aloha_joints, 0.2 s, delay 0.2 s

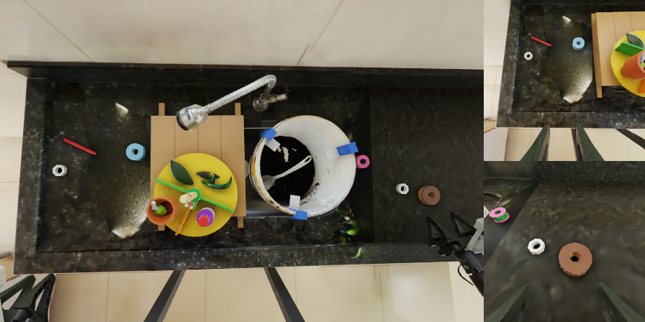R joints -64 140 93 -17 -55 -57, 345 -626 62, 85 13 -51, 13 -99 -3, 75. L joints 22 68 62 -51 12 19, 288 310 261, 57 1 -82, 0 -100 -1, 30. Camera 459 -10 692, 8 -7 -99, -1 -100 6
[0.390, 1.179, 1.076, -0.898, 0.208, 0.327, 0.33, -1.119, 2.438, 1.616, -0.291, -0.962, -0.993, 0.81]

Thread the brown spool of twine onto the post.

[0.390, 1.179, 1.076, -0.898, 0.208, 0.327, 0.32, -1.126, 2.568, 1.780, -0.331, -0.971, -1.014, 0.81]
